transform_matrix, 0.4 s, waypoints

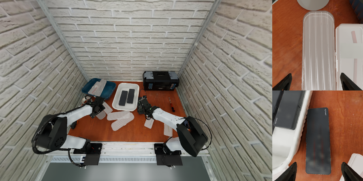R 320 -127 89, 59 13 -80, 9 -99 -9, 77. L 295 315 53, 32 37 -87, 75 -66 0, 87. Camera -47 -57 800, 63 0 -78, 0 -100 1
right matrix: 0.805 0.090 0.587 0.320 0.017 -0.992 0.128 -0.127 0.594 -0.093 -0.799 0.089; gripper: 0.077
left matrix: 0.574 0.754 0.319 0.295 0.657 -0.657 0.371 0.315 0.489 -0.003 -0.872 0.053; gripper: 0.087

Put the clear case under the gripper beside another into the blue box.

right matrix: 0.801 0.090 0.592 0.321 0.018 -0.992 0.127 -0.125 0.599 -0.091 -0.796 0.080
left matrix: 0.570 0.754 0.328 0.297 0.660 -0.657 0.365 0.312 0.490 0.009 -0.872 0.029; gripper: 0.091
